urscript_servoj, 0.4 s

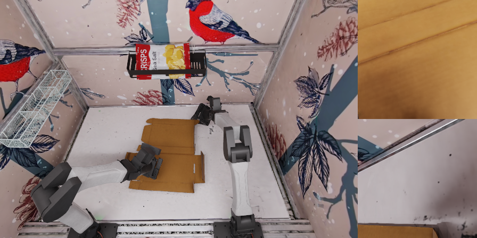R joints 5 139 109 -14 -24 32, 582 -163 36, 61 46 -64, -6 -78 -62, 53. L joints -44 92 45 -6 -11 -15, 267 78 15, 55 -26 -79, -43 -90 1, 60. Camera -127 -76 887, 65 1 -76, 0 -100 -2
servoj([0.0906, 2.4329, 1.9030, -0.2515, -0.4181, 0.5620]) # right
rq_move(71) # right
servoj([-0.7649, 1.6120, 0.7802, -0.1076, -0.1945, -0.2607]) # left
rq_move(48) # left

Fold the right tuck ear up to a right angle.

servoj([0.1093, 2.4358, 1.9510, -0.2993, -0.4186, 0.5910]) # right
rq_move(68) # right
servoj([-0.7632, 1.6129, 0.7694, -0.1259, -0.1842, -0.2550]) # left
rq_move(49) # left
